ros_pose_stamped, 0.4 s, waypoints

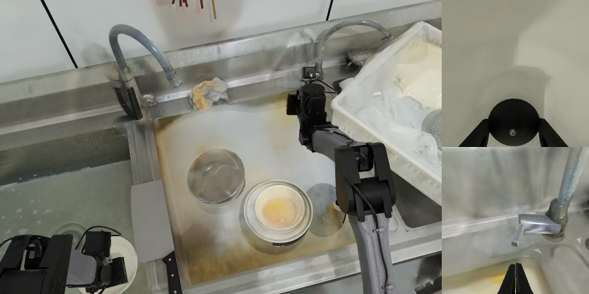R 691 -395 109, 91 -23 -35, -25 -97 1, 2. L 340 257 -92, 24 2 -97, 5 -100 -1, 55. Camera 6 -5 988, 53 -10 -84, -23 -97 -2
right_pose: {position: {x: 0.6913, y: -0.3954, z: 0.1092}, orientation: {x: 0.816, y: -0.101, z: 0.565, w: 0.073}}
right_gripper: {position: 0.0024}
left_pose: {position: {x: 0.3397, y: 0.2565, z: -0.0921}, orientation: {x: -0.992, y: -0.025, z: -0.122, w: 0.007}}
left_gripper: {position: 0.0549}

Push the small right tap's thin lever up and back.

right_pose: {position: {x: 0.6912, y: -0.3955, z: 0.1090}, orientation: {x: 0.816, y: -0.101, z: 0.565, w: 0.073}}
right_gripper: {position: 0.0017}
left_pose: {position: {x: 0.3463, y: 0.2560, z: 0.0131}, orientation: {x: -0.989, y: -0.026, z: -0.143, w: 0.005}}
left_gripper: {position: 0.0447}
